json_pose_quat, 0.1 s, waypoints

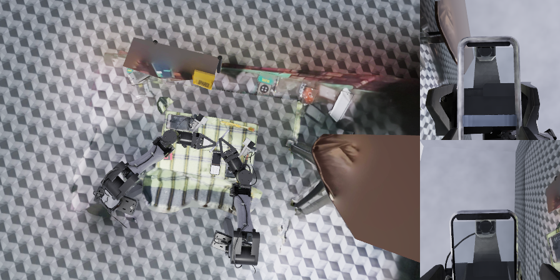R 452 -73 213, 64 77 -1, 4 -4 -100, 83. L 428 -43 216, 18 -98 5, -7 4 100, 52. Camera 380 -46 1331, 5 2 -100, 35 -94 0
{"right": {"position": [0.452, -0.073, 0.213], "rotation": [0.654, -0.674, 0.224, -0.259], "gripper": 0.083}, "left": {"position": [0.428, -0.043, 0.216], "rotation": [0.719, 0.689, 0.038, 0.088], "gripper": 0.052}}

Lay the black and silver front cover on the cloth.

{"right": {"position": [0.455, -0.073, 0.218], "rotation": [0.655, -0.670, 0.227, -0.267], "gripper": 0.074}, "left": {"position": [0.428, -0.043, 0.214], "rotation": [0.719, 0.689, 0.041, 0.083], "gripper": 0.048}}
